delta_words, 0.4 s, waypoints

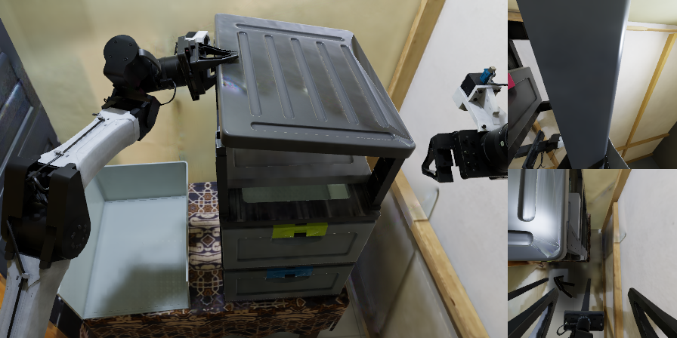R 331 408 384, -5 87 49, 99 0 10, 95. L -24 371 601, 98 -19 9, -19 -98 -2, 17. Camera 980, 3 74 67, 100 -4 0

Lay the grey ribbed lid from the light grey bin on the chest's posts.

R right 0 L down 18 away 4 tipnear 1 cw 1 tipleft 2 close 3
